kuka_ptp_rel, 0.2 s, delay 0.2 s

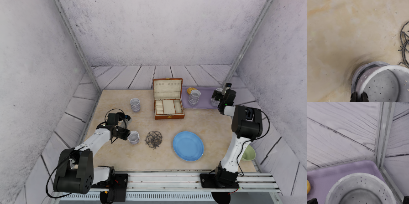R joints -15 120 71 34 0 1, 570 -466 154, 93 -27 -26, -28 -96 0, 92. L joints -4 74 36 -28 21 15, 265 226 71, 36 -38 -86, -44 -88 20, 5. Camera -121 50 851, 65 1 -76, 0 -100 -1

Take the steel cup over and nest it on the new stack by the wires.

R: PTP_REL {A1 -0.01, A2 -0.03, A3 -0.01, A4 -0.05, A5 -0.03, A6 0.11}
R: GRIP(85.7)
L: PTP_REL {A1 -0.02, A2 -0.03, A3 -0.03, A4 0.11, A5 -0.01, A6 -0.02}
L: GRIP(0.0)
